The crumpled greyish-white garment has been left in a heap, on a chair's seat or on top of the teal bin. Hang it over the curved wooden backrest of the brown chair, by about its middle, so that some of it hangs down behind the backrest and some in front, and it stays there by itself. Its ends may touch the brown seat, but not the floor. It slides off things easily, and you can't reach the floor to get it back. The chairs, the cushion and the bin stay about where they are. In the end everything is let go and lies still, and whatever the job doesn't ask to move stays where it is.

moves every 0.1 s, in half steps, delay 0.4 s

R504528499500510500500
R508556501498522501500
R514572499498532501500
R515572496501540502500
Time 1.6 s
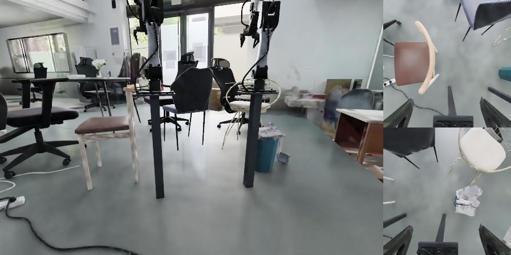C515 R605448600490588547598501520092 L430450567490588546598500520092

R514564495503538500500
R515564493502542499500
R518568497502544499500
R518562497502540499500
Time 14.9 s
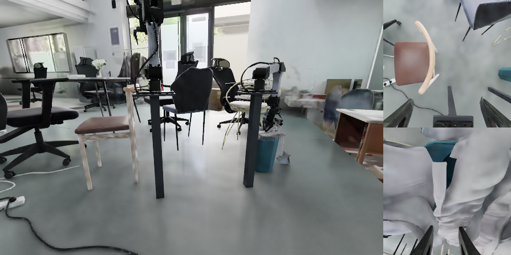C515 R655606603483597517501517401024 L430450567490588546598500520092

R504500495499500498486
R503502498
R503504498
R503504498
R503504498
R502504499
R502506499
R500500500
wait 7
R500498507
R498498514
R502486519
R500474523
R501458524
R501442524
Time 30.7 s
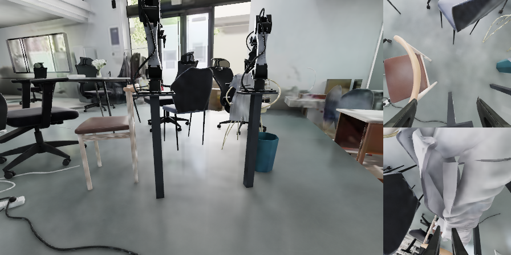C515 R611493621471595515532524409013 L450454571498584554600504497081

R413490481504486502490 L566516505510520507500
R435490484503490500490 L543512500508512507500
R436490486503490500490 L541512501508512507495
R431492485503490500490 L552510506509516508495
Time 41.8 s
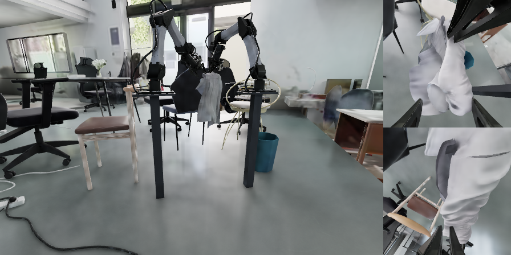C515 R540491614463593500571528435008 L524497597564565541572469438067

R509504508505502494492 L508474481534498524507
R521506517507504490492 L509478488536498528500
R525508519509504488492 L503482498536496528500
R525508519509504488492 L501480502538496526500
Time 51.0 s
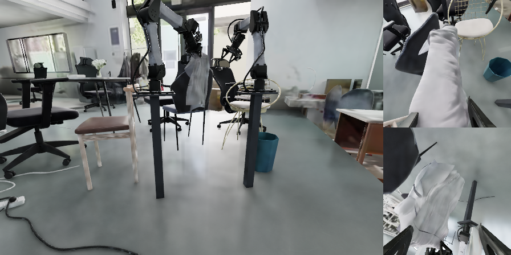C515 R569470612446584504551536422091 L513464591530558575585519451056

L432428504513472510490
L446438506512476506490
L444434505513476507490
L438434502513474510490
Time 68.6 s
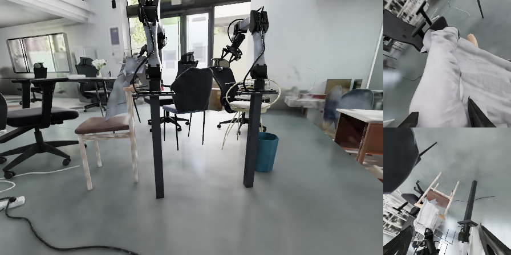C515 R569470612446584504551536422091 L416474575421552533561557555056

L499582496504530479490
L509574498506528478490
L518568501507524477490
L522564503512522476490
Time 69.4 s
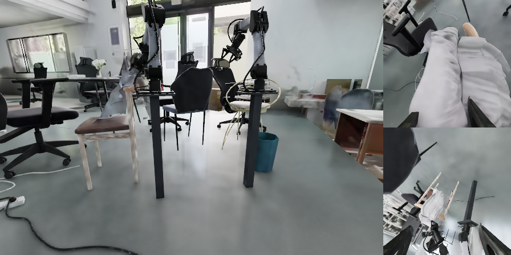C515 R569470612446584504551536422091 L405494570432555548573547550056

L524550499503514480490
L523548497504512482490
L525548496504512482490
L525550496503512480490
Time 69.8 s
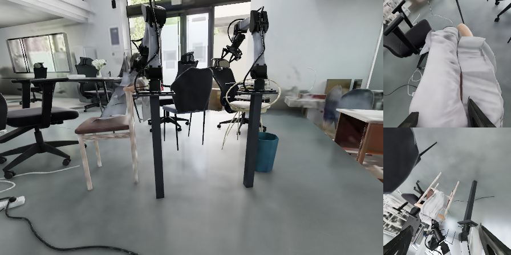C515 R569470612446584504551536422091 L405497571436555554577541549056

L524552495503512480490
L525552493503512480490
L527548492499512483490
L527544492498512484490
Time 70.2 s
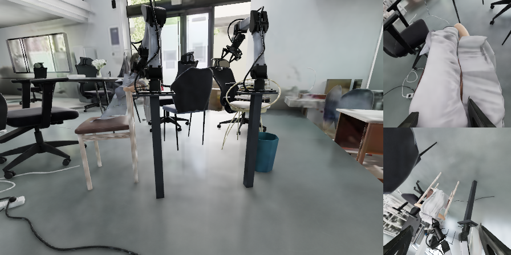C515 R569470612446584504551536422091 L406500571439556557579536549056

L527542492496510485490
L526542491495510486490
L526542491495510486490
L527542492495512486490
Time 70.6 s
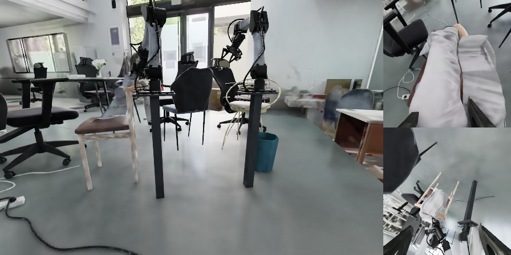C515 R569470612446584504551536422091 L405501571440555558580533551056

L524538492493510488490
L521532494494510489490
L522530496493510490490
L520526497494510492490
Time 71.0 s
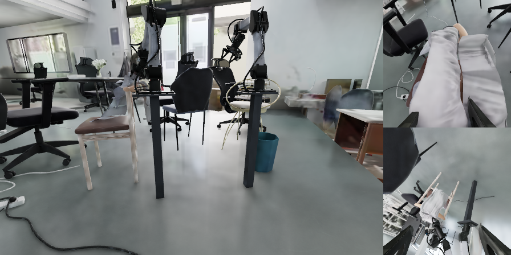C515 R569470612446584504551536422091 L406502571441555559580532551056

L520526497494510492490
L520526497494510492490
L522526499494510492490
L522526499494510492490
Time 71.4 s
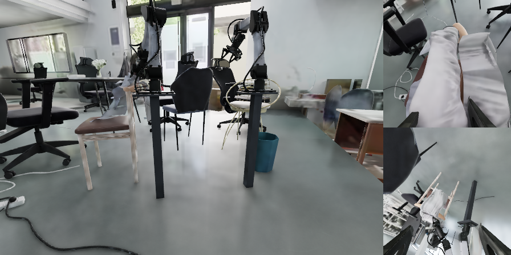C515 R569470612446584504551536422091 L406502571441555559580530551056

L520526497494510492490
L510520497495508494490
L500512497498506494490
L492506496499504496490
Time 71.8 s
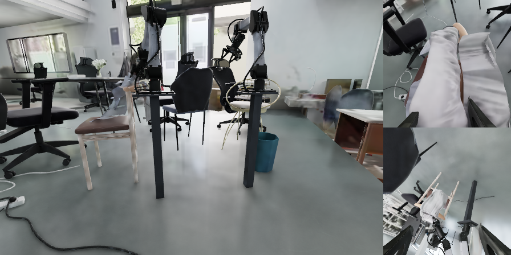C515 R569470612446584504551536422091 L406502571442555560581530551056

L485500497499502498490
L488500497497500500514
L492498499497500502505
L494494502
L492482506502502506500
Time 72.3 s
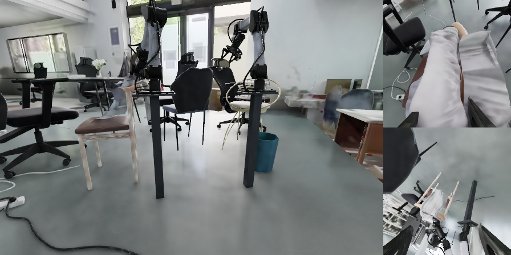C515 R569470612446584504551536422091 L405503571444556561582527551056

L492478509504500505500
L492478509504500505500
L492478509505500506500
L492478509505500506517
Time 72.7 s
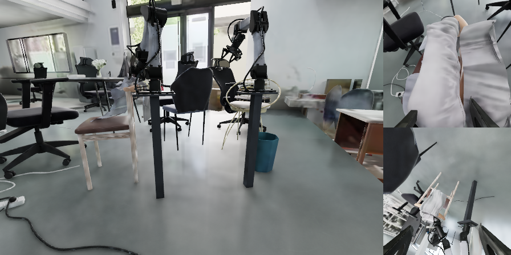C515 R569470612446584504551536422091 L404506569445559559582527550061

L493480508504500505517
L494480509505500504509
L496482508
L496486505
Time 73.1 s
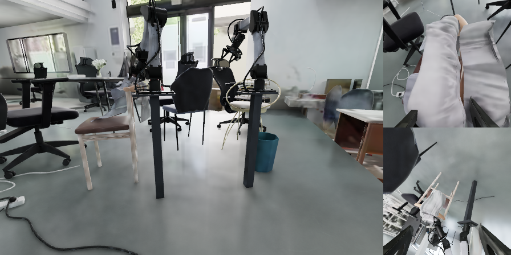C515 R569470612446584504551536422091 L404506569445559559582528550065

L498490504
L498494504501500502514
L500496503501500502514
L498498501500500500507
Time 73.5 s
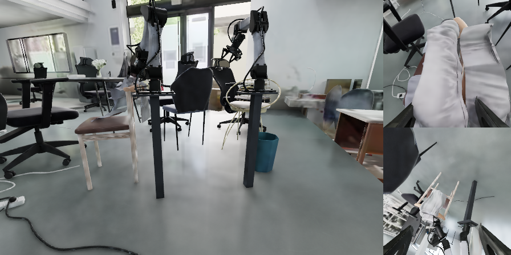C515 R569470612446584504551536422091 L404504570444558559582528550077

hold
hold
hold
L508486491
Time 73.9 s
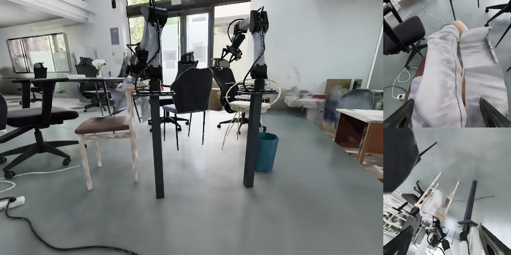C515 R569470612446584504551536422091 L404503570444557560582528550090

L515470483
L521454479
L520444480
L521442479
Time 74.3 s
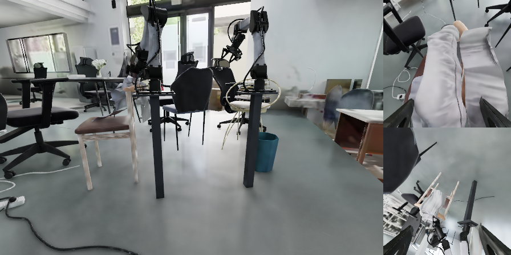C515 R569470612446584504551536422091 L404503570444558560582528550091

L523440477
L527428472
L529418468504496502500
L529408468507496502500
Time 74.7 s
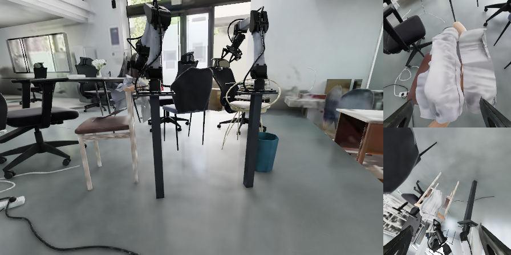C515 R569470612446584504551536422091 L407497565445559559583528549091

L529408468507494502500
L524426472506494501500
L517440477506494501500
L506468485503492500500
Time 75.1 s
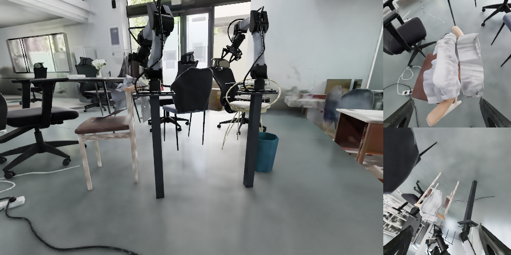C515 R569470612446584504551536422091 L412487561446559559583529547091

L500486493502494499500
L498502497499494498500
L498506497
L496504498
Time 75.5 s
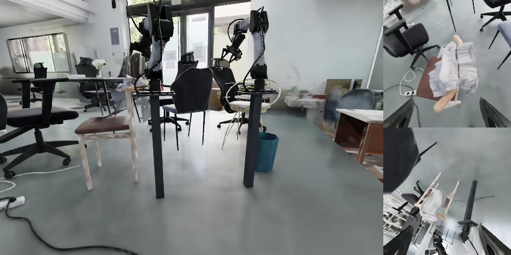C515 R569470612446584504551536422091 L418472555445556562583529548091

L499504498
L499504498
L500504500
hold
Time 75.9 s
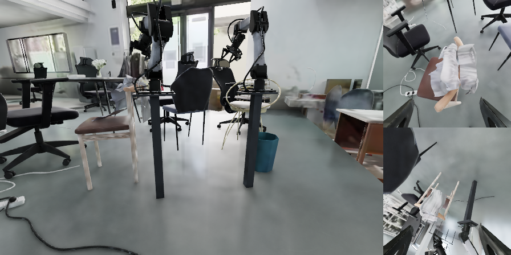C515 R569470612446584504551536422091 L418470555444555562582529549091

hold
hold
hold
hold
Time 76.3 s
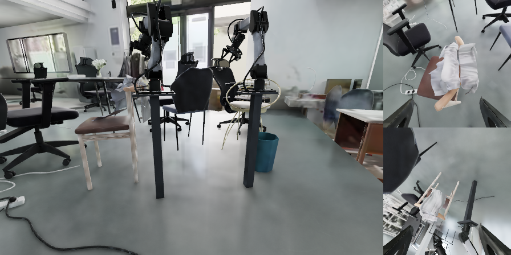C515 R569470612446584504551536422091 L417471555443556560582528551091

hold
hold
hold
hold
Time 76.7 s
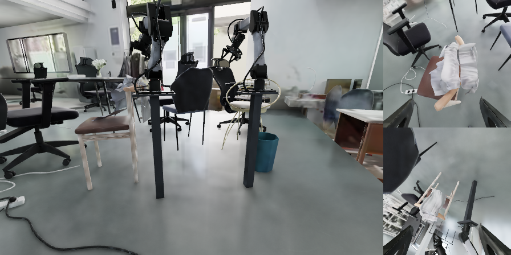C515 R569470612446584504551536422091 L417471555443556560581528551091

hold
hold
hold
hold
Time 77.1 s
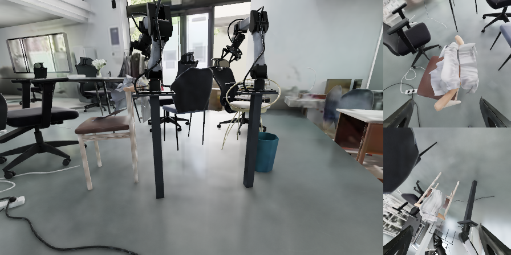C515 R569470612446584504551536422091 L417471555443556560581528551091

hold
hold
hold
hold
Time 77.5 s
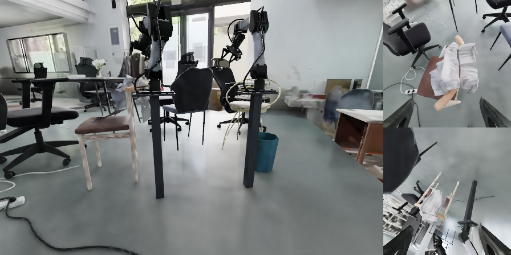C515 R569470612446584504551536422091 L417471555443556560581528551091

hold
hold
hold
hold
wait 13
done
